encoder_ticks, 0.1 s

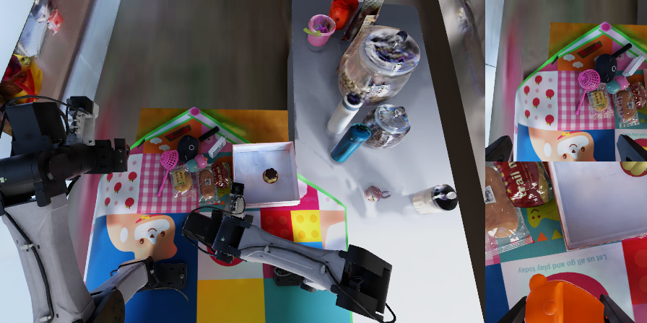R joints 69 82 57 -57 22 78, 150 -8 93, 39 -3 -92, -18 -98 -5, 60. L joints 12 76 100 -84 8 10, 276 266 310, 50 -2 -87, -1 -100 2, 92. Camera 43 -26 889, 33 -2 -94, -2 -100 1
2828,2983,2700,1396,2302,2937,60,2184,2914,3185,1090,2135,2162,92

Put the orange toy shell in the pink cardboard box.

2782,2914,2748,1312,2278,2742,20,2184,2914,3185,1090,2135,2162,92
